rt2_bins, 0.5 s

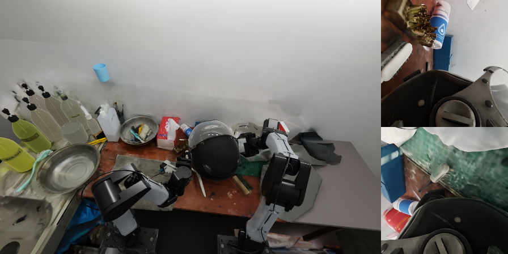R 427 -234 130, 40 49 -77, -79 -24 -56, 71. L 330 29 114, 96 -14 -25, 26 7 96, 72. Camera -119 0 837, 68 3 -73, 8 -100 3

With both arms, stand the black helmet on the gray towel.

0 126 138 128 131 127 130 61 130 118 129 125 129 123 58
